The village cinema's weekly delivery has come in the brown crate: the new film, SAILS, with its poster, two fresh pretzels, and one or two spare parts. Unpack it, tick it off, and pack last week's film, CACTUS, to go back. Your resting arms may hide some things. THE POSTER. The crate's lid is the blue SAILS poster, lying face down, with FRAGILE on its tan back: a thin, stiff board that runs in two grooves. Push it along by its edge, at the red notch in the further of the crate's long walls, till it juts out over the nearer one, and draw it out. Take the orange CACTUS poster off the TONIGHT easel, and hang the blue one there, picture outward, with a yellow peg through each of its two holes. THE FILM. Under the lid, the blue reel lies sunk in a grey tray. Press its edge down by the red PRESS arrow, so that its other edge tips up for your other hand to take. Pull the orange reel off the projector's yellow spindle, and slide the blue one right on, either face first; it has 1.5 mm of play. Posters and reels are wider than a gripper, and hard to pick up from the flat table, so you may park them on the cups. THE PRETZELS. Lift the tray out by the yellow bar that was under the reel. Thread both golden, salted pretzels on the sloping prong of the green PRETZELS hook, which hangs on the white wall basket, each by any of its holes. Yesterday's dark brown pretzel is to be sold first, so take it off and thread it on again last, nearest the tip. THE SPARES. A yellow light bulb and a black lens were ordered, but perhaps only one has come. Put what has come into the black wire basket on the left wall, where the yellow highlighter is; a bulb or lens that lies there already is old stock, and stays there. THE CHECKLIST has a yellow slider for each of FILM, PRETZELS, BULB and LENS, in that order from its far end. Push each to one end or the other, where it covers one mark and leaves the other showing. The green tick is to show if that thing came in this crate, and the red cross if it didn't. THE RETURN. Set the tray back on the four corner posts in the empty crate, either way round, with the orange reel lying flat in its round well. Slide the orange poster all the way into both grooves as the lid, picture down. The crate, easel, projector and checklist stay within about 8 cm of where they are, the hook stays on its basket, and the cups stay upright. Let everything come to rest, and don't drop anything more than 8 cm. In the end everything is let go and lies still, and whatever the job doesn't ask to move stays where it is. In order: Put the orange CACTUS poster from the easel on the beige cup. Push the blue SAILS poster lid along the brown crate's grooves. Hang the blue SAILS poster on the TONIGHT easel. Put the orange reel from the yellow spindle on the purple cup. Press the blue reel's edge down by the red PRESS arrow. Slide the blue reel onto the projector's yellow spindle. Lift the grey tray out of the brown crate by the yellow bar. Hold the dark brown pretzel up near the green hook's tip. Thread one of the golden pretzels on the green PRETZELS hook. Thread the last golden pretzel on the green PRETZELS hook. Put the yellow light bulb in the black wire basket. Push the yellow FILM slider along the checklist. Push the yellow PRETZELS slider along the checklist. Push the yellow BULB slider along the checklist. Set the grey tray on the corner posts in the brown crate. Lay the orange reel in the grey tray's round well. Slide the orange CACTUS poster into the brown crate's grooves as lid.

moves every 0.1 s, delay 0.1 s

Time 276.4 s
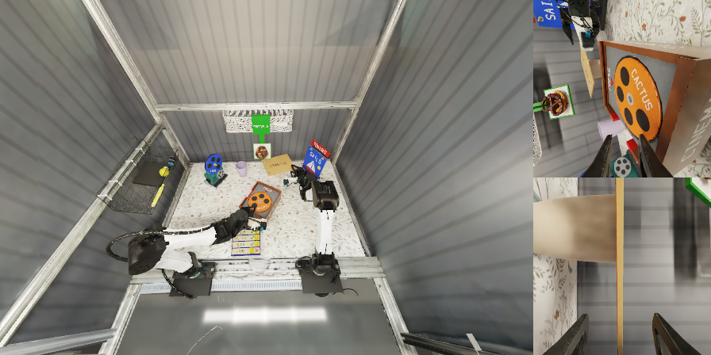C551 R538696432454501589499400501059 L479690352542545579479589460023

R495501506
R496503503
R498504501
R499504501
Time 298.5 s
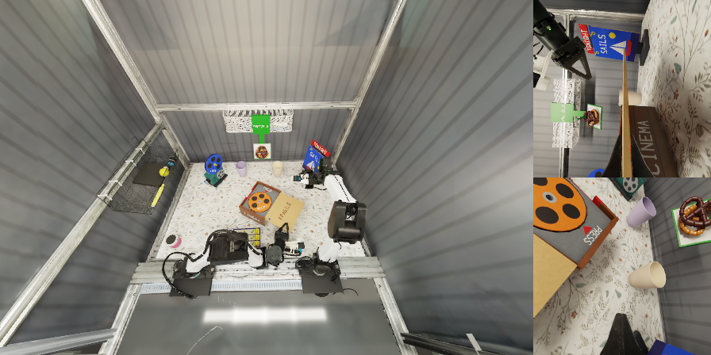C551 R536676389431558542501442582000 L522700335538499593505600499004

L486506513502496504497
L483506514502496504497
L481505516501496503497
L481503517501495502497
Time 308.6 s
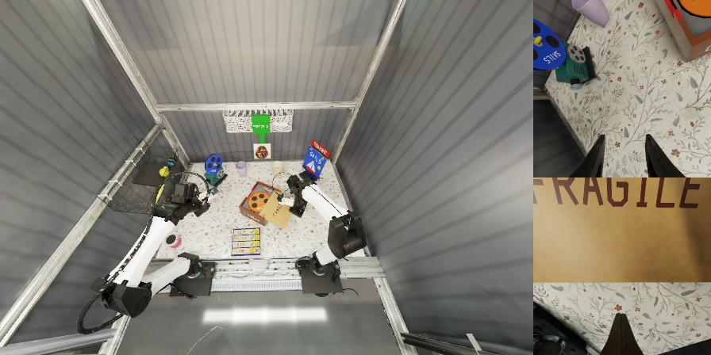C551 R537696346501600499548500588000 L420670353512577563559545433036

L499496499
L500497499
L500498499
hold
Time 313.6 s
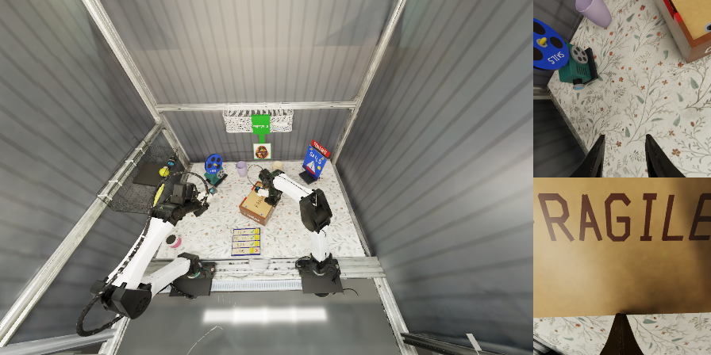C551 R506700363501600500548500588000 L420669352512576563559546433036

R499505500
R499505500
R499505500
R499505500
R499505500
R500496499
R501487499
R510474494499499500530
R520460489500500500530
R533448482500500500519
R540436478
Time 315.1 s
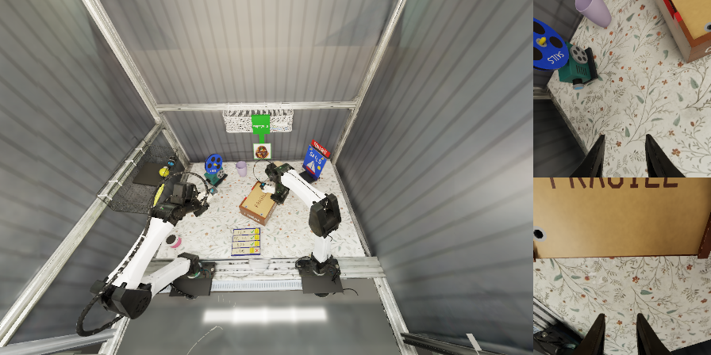C551 R514687359501600498549501587029 L420669352512576563559546433036

R508486495
R508486495
R506486496
R504488497
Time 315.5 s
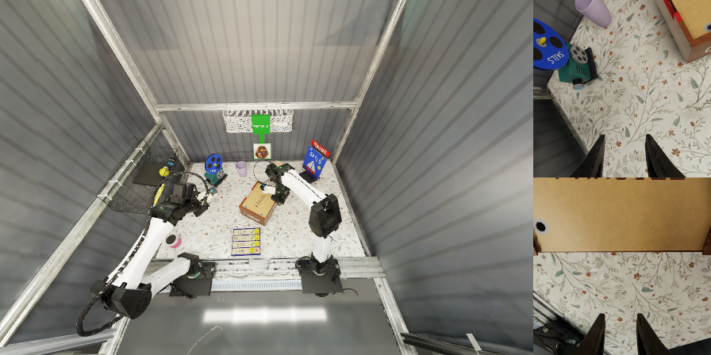C551 R515685357502600498548501588029 L420669352512576563559546433036

R503492499
R502497501
hold
R500501502
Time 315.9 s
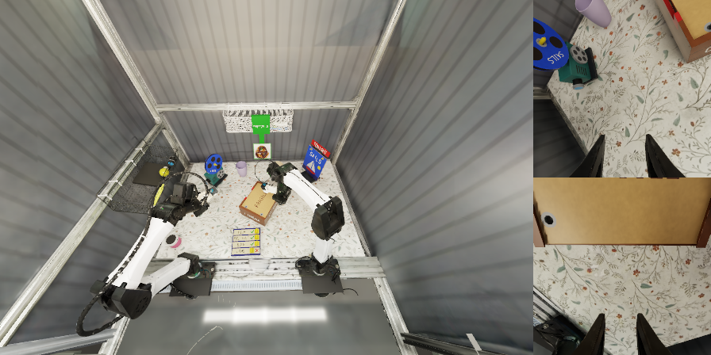C551 R516683357501600499547500588029 L420669352512576563559546433036

hold
R499501501
hold
hold
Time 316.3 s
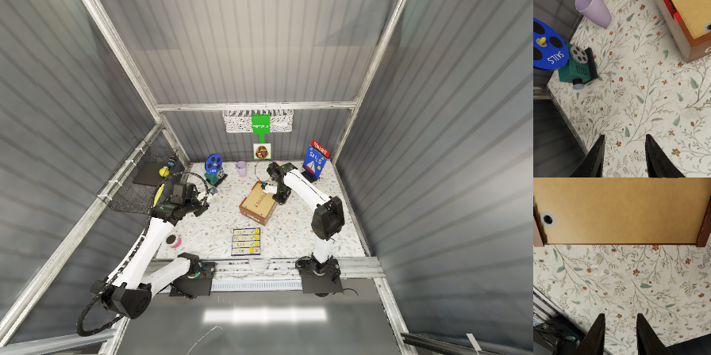C551 R516683357501600499547500588029 L420669352512576563559546433036

hold
hold
hold
hold
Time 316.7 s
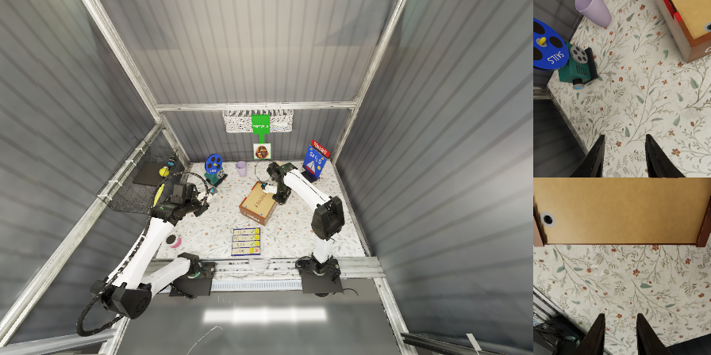C551 R516683357501600499547500588029 L420669352512576563559546433036

hold
hold
hold
hold
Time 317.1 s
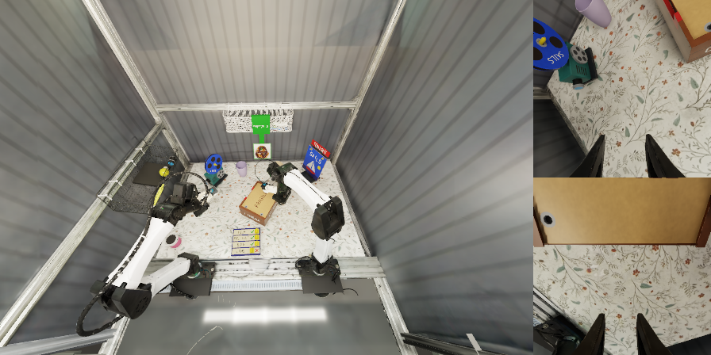C551 R516683357501600499547500588029 L420669352512576563559546433036

done
